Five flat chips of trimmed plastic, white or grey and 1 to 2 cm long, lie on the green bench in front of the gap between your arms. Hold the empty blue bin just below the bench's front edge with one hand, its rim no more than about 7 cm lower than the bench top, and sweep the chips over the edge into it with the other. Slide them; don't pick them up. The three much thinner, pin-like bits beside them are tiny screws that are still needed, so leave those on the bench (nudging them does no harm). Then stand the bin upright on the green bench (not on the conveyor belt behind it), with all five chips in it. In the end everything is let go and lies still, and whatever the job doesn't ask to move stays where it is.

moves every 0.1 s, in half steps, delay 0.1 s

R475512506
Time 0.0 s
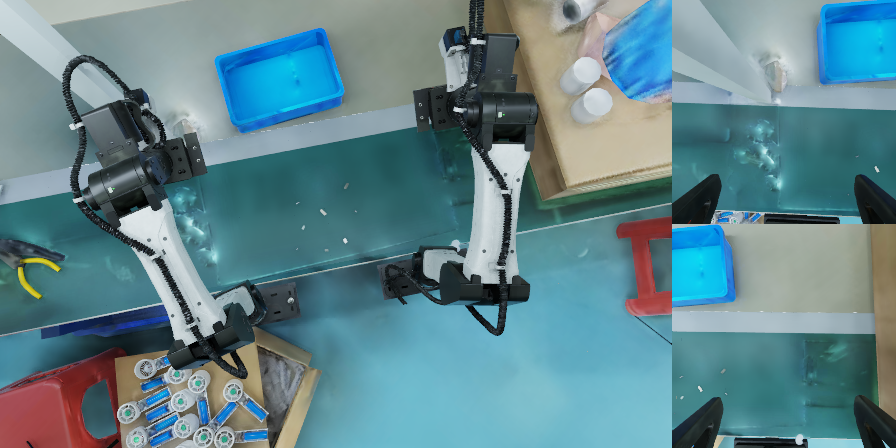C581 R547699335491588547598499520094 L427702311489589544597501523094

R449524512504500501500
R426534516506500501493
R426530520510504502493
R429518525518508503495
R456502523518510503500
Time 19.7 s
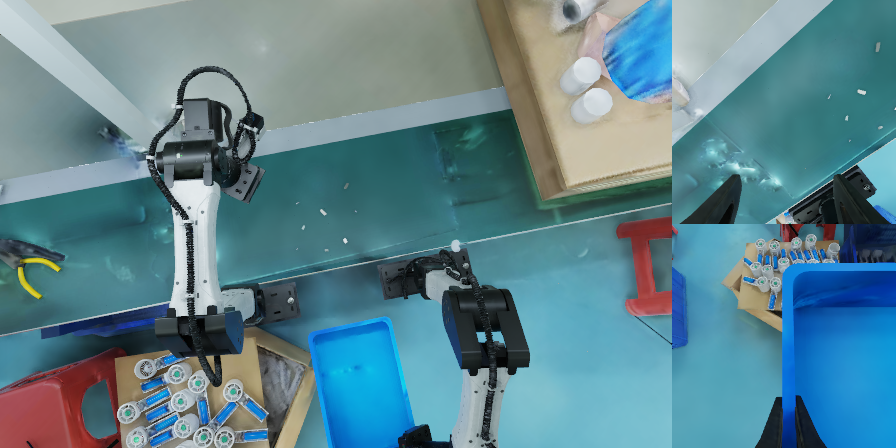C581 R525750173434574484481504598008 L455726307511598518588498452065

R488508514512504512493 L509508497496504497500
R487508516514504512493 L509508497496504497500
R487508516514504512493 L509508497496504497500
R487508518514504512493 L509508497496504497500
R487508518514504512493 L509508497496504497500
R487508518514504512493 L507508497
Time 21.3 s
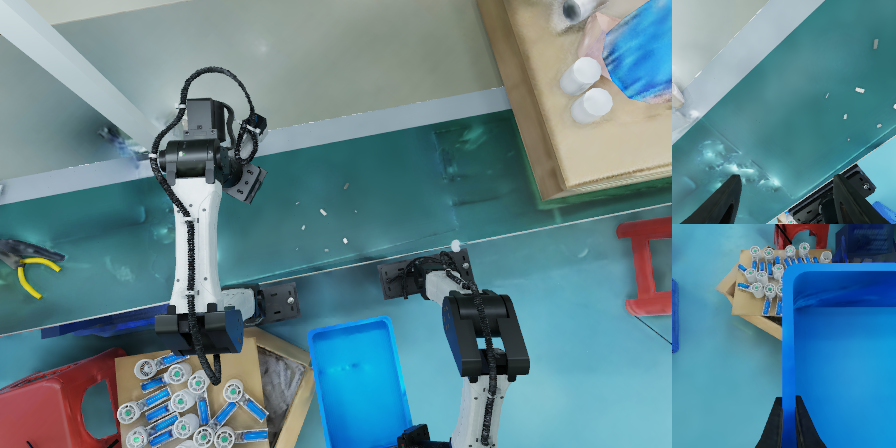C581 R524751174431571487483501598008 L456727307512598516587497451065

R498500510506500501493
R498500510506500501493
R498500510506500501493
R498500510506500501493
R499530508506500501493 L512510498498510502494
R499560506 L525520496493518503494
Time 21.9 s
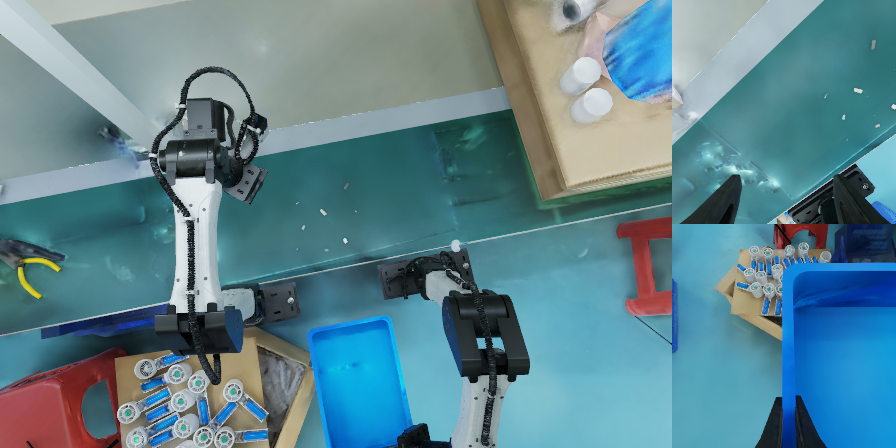C581 R524751174431571488483500598008 L457727307513598516587497450063

R499588504 L535532496491526505500
R499584504 L525528496491522505500
R500582500 L523528496493522505494
R499580494494500499493 L523528498495522507494
R501594494494500499493 L531534495492528509500
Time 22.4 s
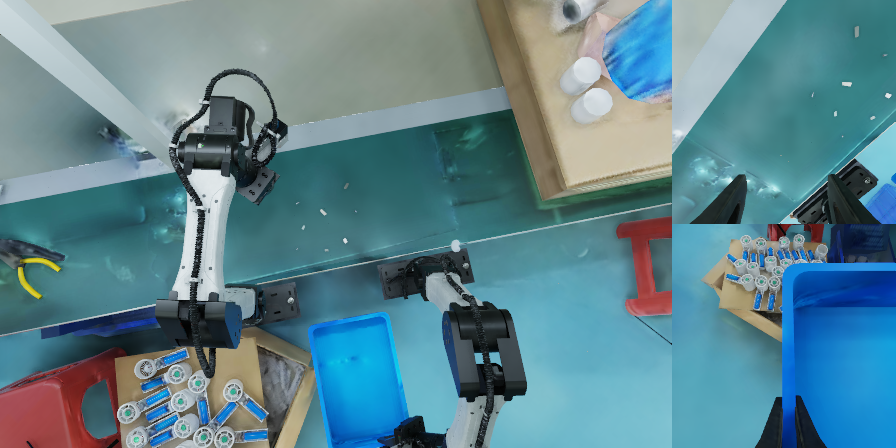C581 R523764176430571491483496598008 L463731306514599509578494438055

R501582496 L521528497494522509500
R495574515 L521530497494524509494
R493568531492500501493 L523534496494526511494
R491568541494500499493 L525538494494530513500
R485550558 L529544495494532513500
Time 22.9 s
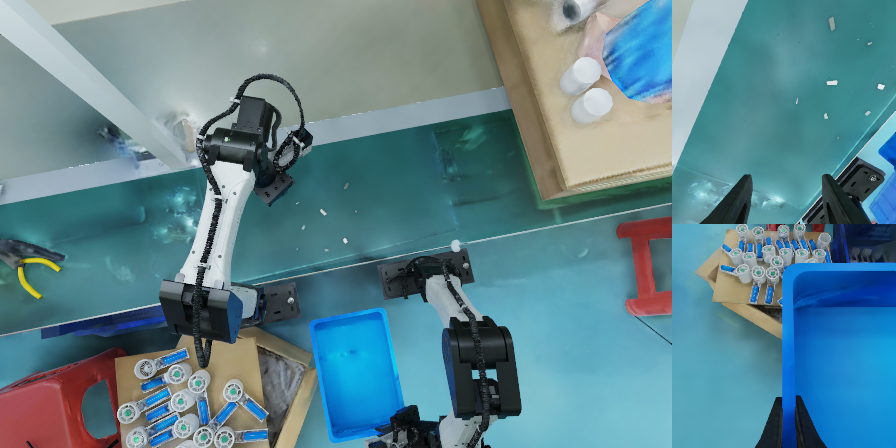C581 R523779179430571491483496598008 L471737305514599502565493425049

R481528566494500499493 L529546497496532514500
R481512568494498499493 L527542498496530514500
R479494568490500500493 L529546499498532514500
R478486561486498500493 L531548499498534512500
R480488560488498500493 L527546498500532512500
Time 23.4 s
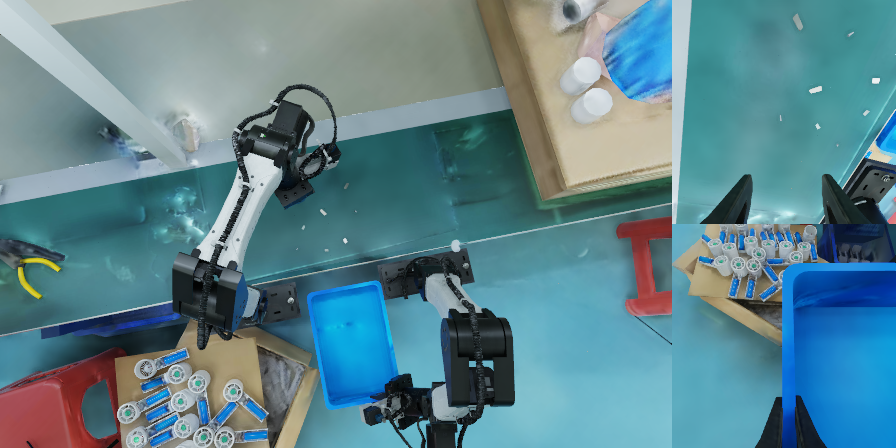C581 R521785194430571492483494598008 L480745304510599495547491412049

R479492566492498499493 L528548501500532510500
R482494562492498499493 L526544502500532510500
R483496558494498499493 L524542502500530510500
R484502562 L514534500500524510500
R486514563511502498493 L510530500502520511500
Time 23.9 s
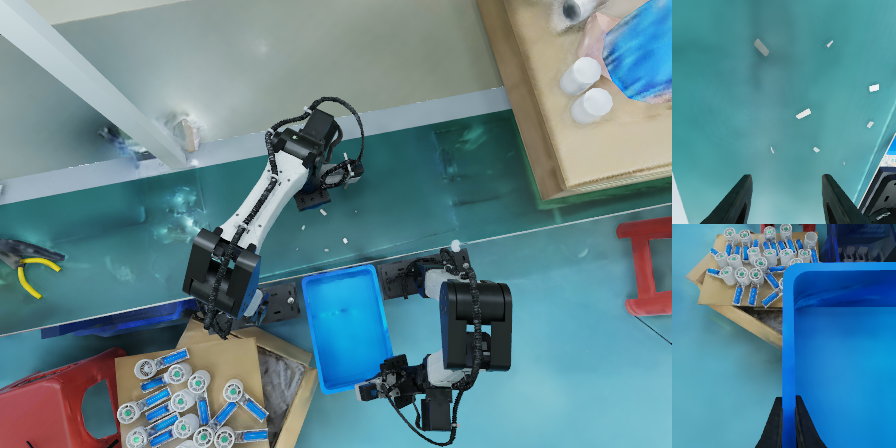C581 R518781202430569484481504598008 L488754303506599492528491404049

R490520561515502496493 L506526499502518511500
R495510534509500497493 L506526499500516510500
R499504518504498499493 L502524498500514510500
R499504516 L500522498500512510500
R499504516 L498518498501512508500
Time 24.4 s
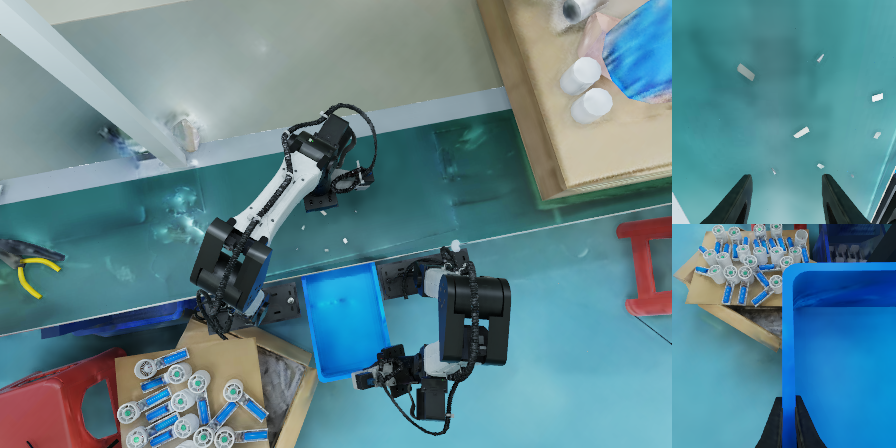C581 R517783208430570488483500599008 L492758303504600492517491402049

R499504516 L498518498499512508500
R499504516 L496520497498510510500
R499504516 L496518497498508510500
R498504514 L492512497501506508500
R496500510 L488506498501504508500
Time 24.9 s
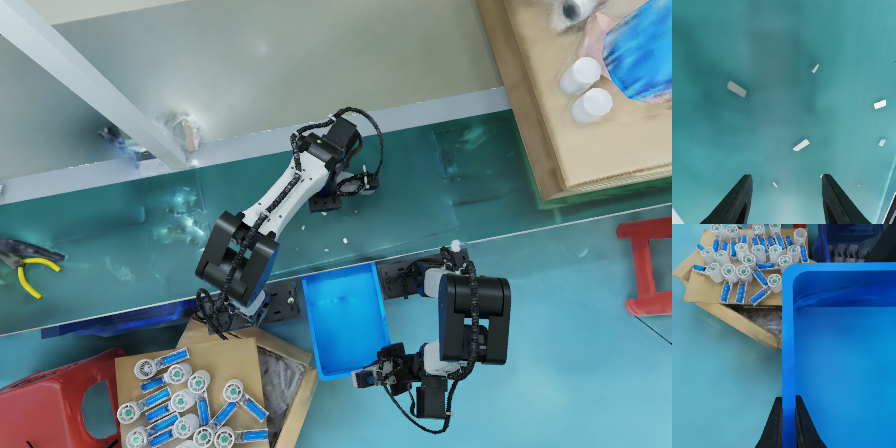C581 R517783209430570489483499599008 L494761303503600491511491401049

R497500504 L486504498501502508500
L486504498501500508500
L486504498501500508500
L486504498501500508500
L484504497500500510500
L485504495500500510500
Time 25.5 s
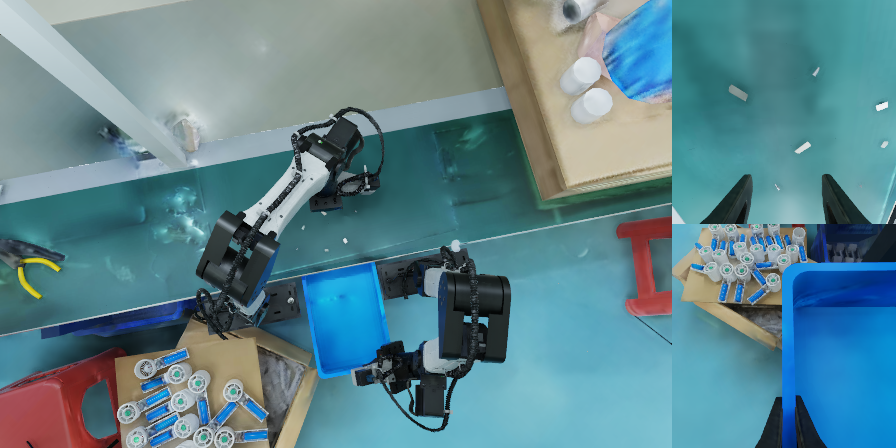C581 R517783210430571489483499599008 L494761303504600492510491401049

L485504495498500510500
L485504495499500508500
L485504495499500508500
L485504495499500508500
L485504495499500508500
L485504495499500508500
L486504496499500508500
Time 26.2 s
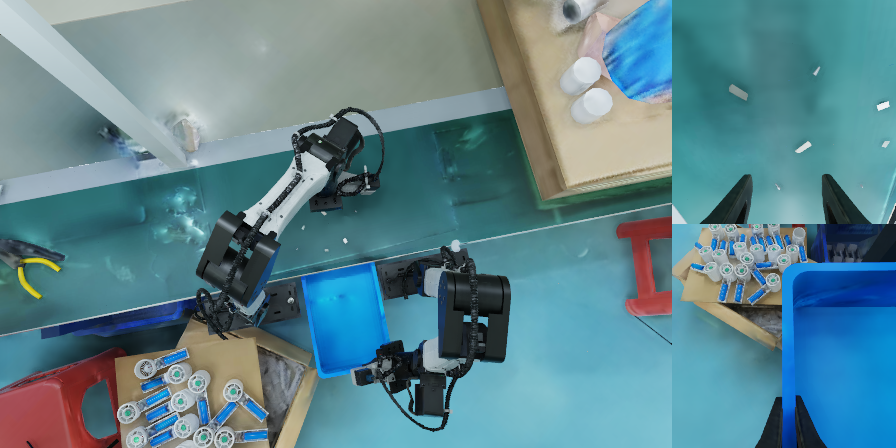C581 R517783210430571489483499599008 L494761303503600492510492401049

L488502496499500508500
L491502494
L493500495
L493502493
L495500493
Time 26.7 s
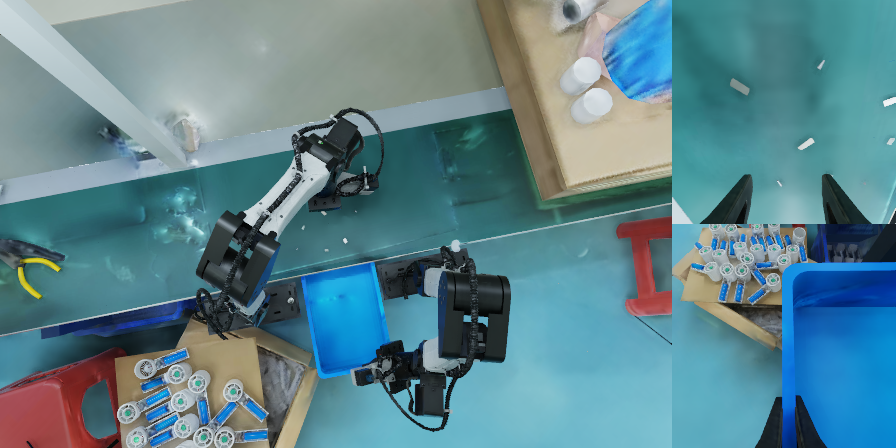C581 R517783210430571489483499598008 L493761304501600493510493401049

L495500493
L495500493
L495500493
L495500493
L495500493
L504518490
L512534490
L512534490
L511536498
L511532506507496495500
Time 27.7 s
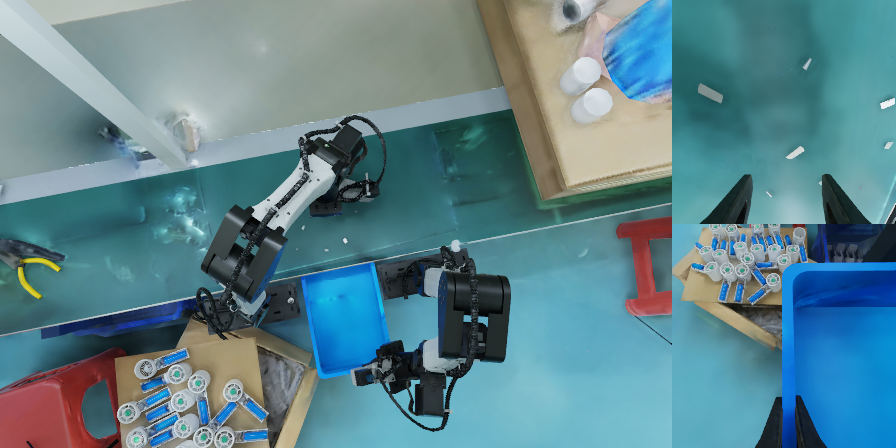C581 R517783210430571488483499598008 L493766300497599489508489401049

L511528508507496495500
L510524504507496495500
L510518504507496493500
L506514499507496495500
L508508499507496493500
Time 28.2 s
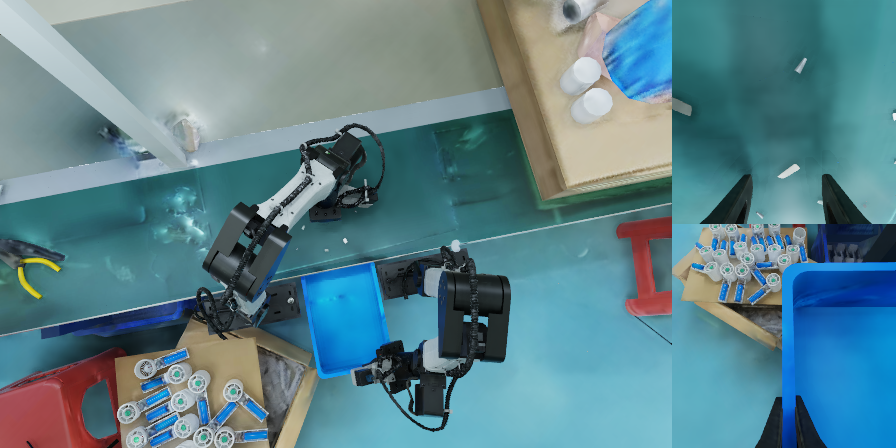C581 R517783210430571488483499598008 L492771298496599488508488401049

L510504500509496493500
L509506495509496493500
L507508493507496493500
L507506493503496492500
L507506493501496494500
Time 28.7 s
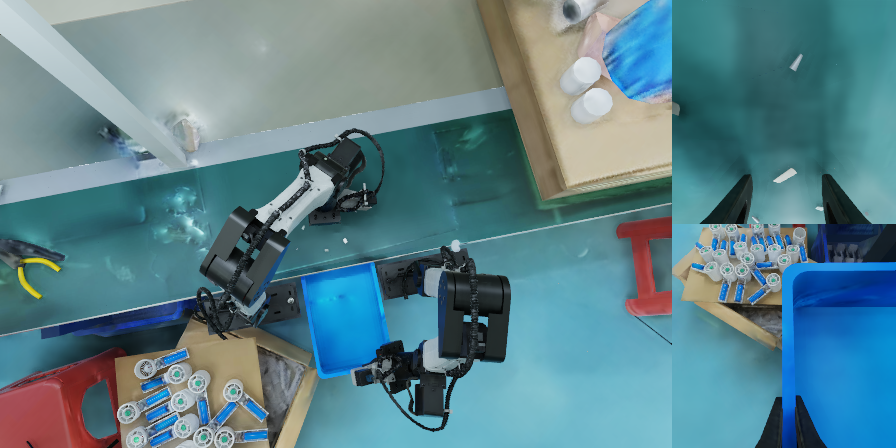C581 R517783210430571488483499598008 L492772297497600492509492401049

L507506493499496494500
L507506493499496494500
L507506493499496494500
L507506493499496494500
L507506493499496494500
L507506493499496494500
L505504483499490494500
L502504472501486494500
L504504450499486494500
L507504434497490495500
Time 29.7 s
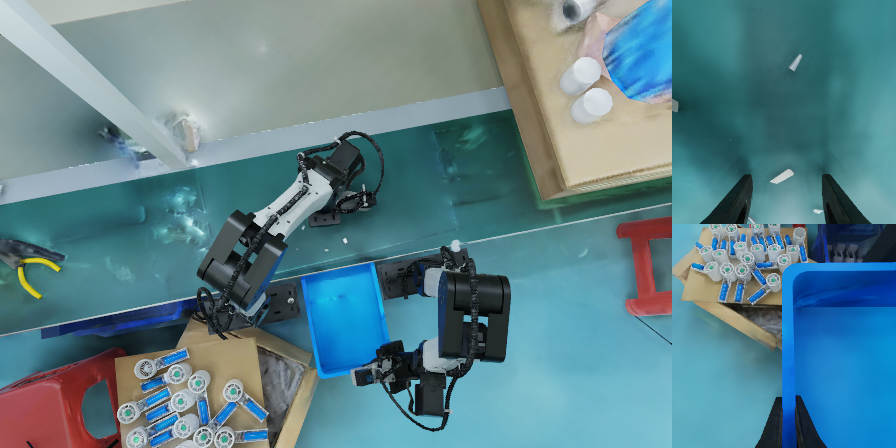C581 R517783210430571488482499598008 L492772296498600493511494401049

L509504429495492495500
L512504427495492495500
L512504427495490493500
L512504425495490493500
L512504425495490493500
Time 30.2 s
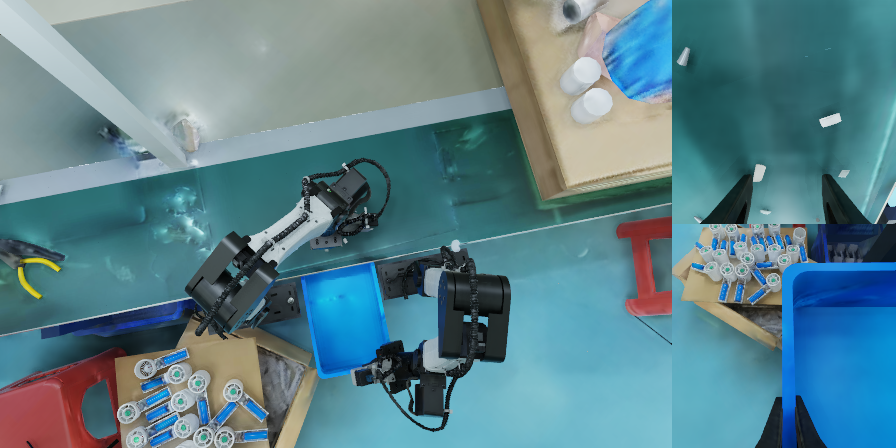C581 R517783210430571488482499598008 L493772284496600495511495401049

L512504425495490493500
L512504425493490493500
L512502425493490493500
L512502425493490493500
L512502423493490493500
